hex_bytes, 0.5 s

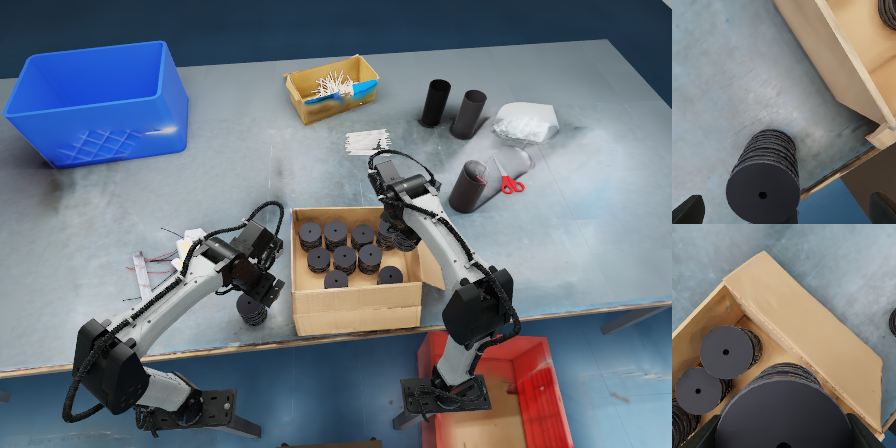R 185 775 502, 32 89 33, 71 1 -70, 67. L -192 844 366, 9 98 19, 86 2 -52, 93. Camera 996, 0 84 55, 100 0 0

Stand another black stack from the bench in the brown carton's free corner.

7477778E07E57D47D6B8A76676C8E08027D17DA013
